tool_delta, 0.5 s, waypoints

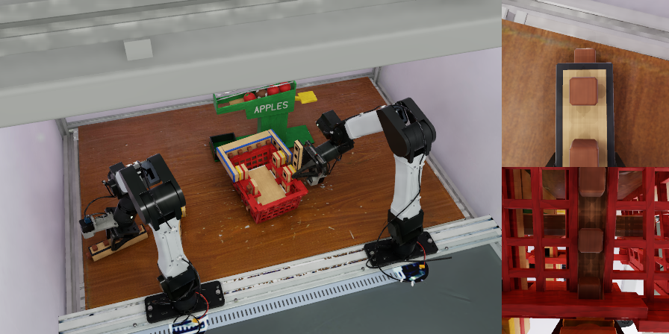R 137 1051 938, -87 26 -43, 44 0 -90, 31. L -369 1139 744, -42 86 -27, -51 2 86, 31. Camera 1164, 1 74 67, 100 -1 0

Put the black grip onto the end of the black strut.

R500500500500500500490 L517500471500500500469
